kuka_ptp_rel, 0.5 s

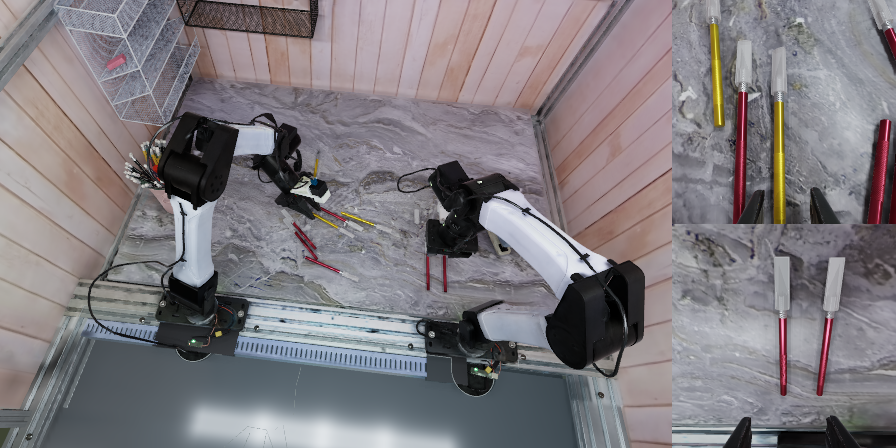R joints 28 72 51 -70 0 28, 166 -218 99, 0 1 -100, 0 -100 -1, 39. L joints -19 119 74 -54 44 101, 277 89 30, -32 -62 -71, -89 45 1, 26. Camera -192 -1 850, 47 3 -88, 11 -99 2

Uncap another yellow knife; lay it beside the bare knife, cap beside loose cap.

R: GRIP(40.0)
L: PTP_REL {A1 0.68, A2 0.28, A3 -1.58, A4 1.99, A5 0.01, A6 -0.12}
L: GRIP(27.1)
